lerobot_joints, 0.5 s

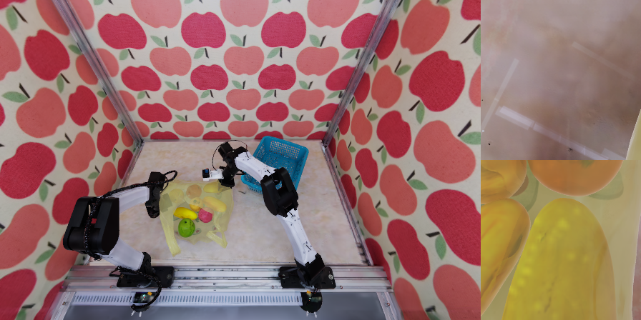R joints 35 135 116 -57 -26 -61, 375 48 71, -9 47 -88, 99 17 -2, 49. L joints -2 91 44 -33 -5 -32, 277 311 19, 17 9 -98, 49 -87 0, 5. Camera -129 -59 879, 64 1 -77, 0 -100 -1
{"right_j1.pos": 35.0, "right_j2.pos": 135.3, "right_j3.pos": 115.6, "right_j4.pos": -57.5, "right_j5.pos": -26.0, "right_j6.pos": -61.4, "right_grip.pos": 52, "left_j1.pos": -1.9, "left_j2.pos": 90.8, "left_j3.pos": 43.7, "left_j4.pos": -32.9, "left_j5.pos": -5.3, "left_j6.pos": -31.5, "left_grip.pos": 5}

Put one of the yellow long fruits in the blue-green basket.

{"right_j1.pos": 30.6, "right_j2.pos": 128.0, "right_j3.pos": 125.5, "right_j4.pos": -74.0, "right_j5.pos": -26.9, "right_j6.pos": -56.1, "right_grip.pos": 47, "left_j1.pos": -1.9, "left_j2.pos": 90.8, "left_j3.pos": 43.7, "left_j4.pos": -32.9, "left_j5.pos": -5.3, "left_j6.pos": -31.5, "left_grip.pos": 1}
